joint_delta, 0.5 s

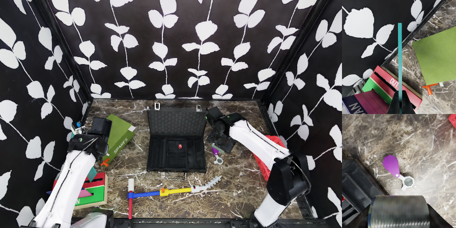R joints 28 99 83 -67 13 63, 321 -185 138, 20 -15 -97, -61 -79 -1, 65. L joints -6 66 66 -70 -42 -36, 235 395 236, 31 64 -70, 68 -67 -30, 4. Camera -114 51 893, 64 -1 -77, 0 -100 1

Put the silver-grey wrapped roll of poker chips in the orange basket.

R374429475462479503459 L569520546442536407496
